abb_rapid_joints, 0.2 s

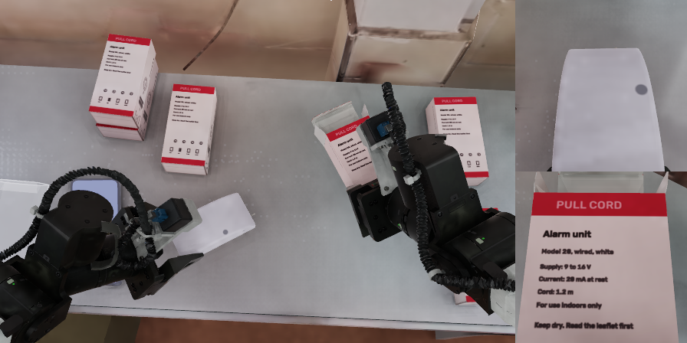R joints 30 73 39 -20 4 2, 284 -157 106, 55 24 -80, 45 -89 4, 65. L joints -35 63 18 3 21 16, 203 96 83, 37 -69 -62, -88 -48 2, 54. Camera 57 -6 801, 32 1 -95, 3 -100 0
T_ROB_R: MoveAbsJ [30.5,72.7,39.0,-19.8,4.3,1.7], vmax, fine, tool0;
T_ROB_R: g_MoveTo 65.3;
T_ROB_L: MoveAbsJ [-34.5,63.0,18.0,3.1,21.5,16.4], vmax, fine, tool0;
T_ROB_L: g_MoveTo 54.1;

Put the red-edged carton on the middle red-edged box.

T_ROB_R: MoveAbsJ [26.2,70.1,37.5,-19.9,-10.8,-14.5], vmax, fine, tool0;
T_ROB_R: g_MoveTo 62.2;
T_ROB_L: MoveAbsJ [-35.9,60.4,18.4,0.6,20.1,15.1], vmax, fine, tool0;
T_ROB_L: g_MoveTo 50.6;
